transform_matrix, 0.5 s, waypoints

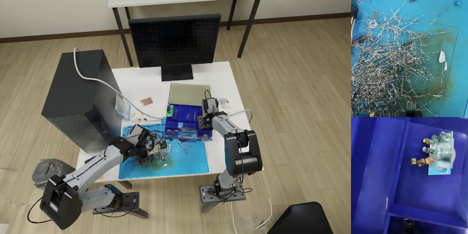R 361 -224 52, 46 2 -89, 5 -100 0, 9. L 185 67 85, 15 -36 -92, -98 -20 -8, 9. Camera -141 -42 931, 53 -2 -85, -8 -100 -3
right matrix: 0.886 0.051 0.461 0.361 0.046 -0.999 0.021 -0.224 0.461 0.003 -0.887 0.052; gripper: 0.009
left matrix: 0.155 -0.976 0.150 0.185 -0.909 -0.200 -0.364 0.067 0.386 -0.080 -0.919 0.085; gripper: 0.009

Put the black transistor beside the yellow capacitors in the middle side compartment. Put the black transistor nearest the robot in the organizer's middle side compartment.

right matrix: 0.881 0.052 0.470 0.364 0.046 -0.999 0.025 -0.224 0.470 -0.001 -0.883 0.058; gripper: 0.024
left matrix: 0.135 -0.974 0.183 0.208 -0.911 -0.195 -0.362 0.030 0.388 -0.118 -0.914 0.115; gripper: 0.003
